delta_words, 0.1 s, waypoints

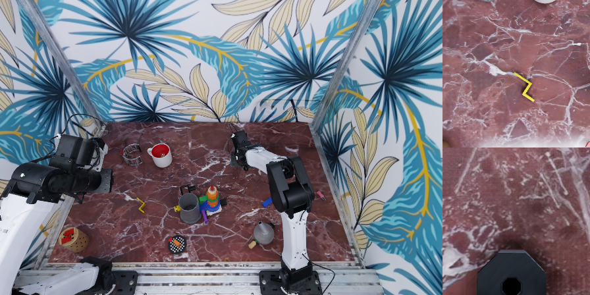R 104 848 590, 3 87 49, 100 -1 -4, 57. L -335 595 340, 0 87 50, 100 0 0, 23. Camera 883, 1 78 62, 100 -1 0

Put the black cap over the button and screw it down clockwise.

R left 1 down 4 away 9 tipaway 1 open 1 L up 1 away 1 tipaway 0 open 1
